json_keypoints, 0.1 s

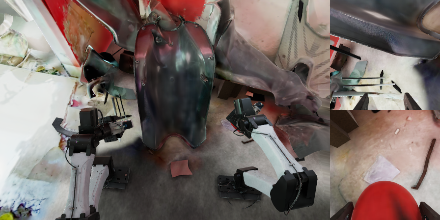R 260 -305 146, 47 -25 -84, -63 -76 -13, 90. L 174 245 208, 63 -42 -65, -77 -32 -54, 48. Camera -198 40 990, 51 2 -86, 8 -100 2
{"right": {"points": [203.4, -275.1, 247.1, 295.1, -263.1, 153.0, 225.7, -346.9, 138.7]}, "left": {"points": [98.4, 295.5, 286.2, 147.9, 233.6, 190.0, 200.4, 255.5, 226.7]}}

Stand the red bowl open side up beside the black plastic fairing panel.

{"right": {"points": [197.1, -279.9, 260.7, 279.3, -250.1, 162.7, 210.9, -328.8, 139.6]}, "left": {"points": [92.8, 274.1, 280.5, 146.1, 204.2, 192.1, 196.7, 225.1, 232.0]}}
